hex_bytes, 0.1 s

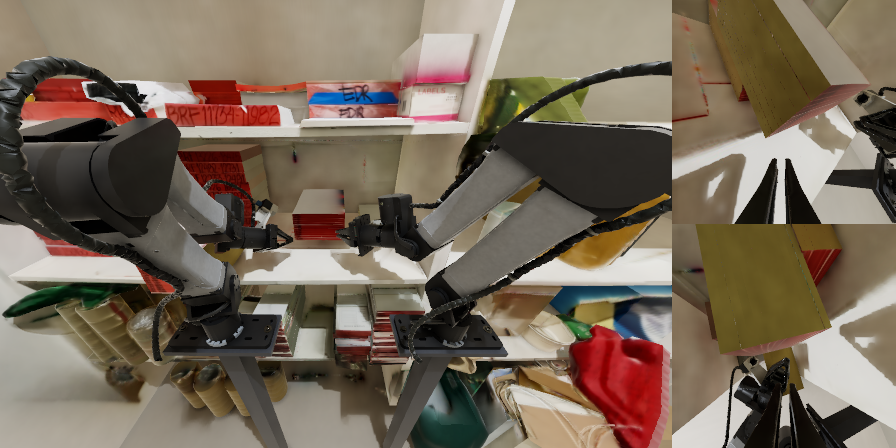R 13 305 484, -76 31 57, 16 94 -29, 10. L -146 338 497, 68 45 58, 73 -51 -45, 10. Camera 413, 0 49 87, 100 0 0

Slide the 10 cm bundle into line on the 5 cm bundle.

7D87DE81B7FD7F17F7E408198608337767FF848E3A
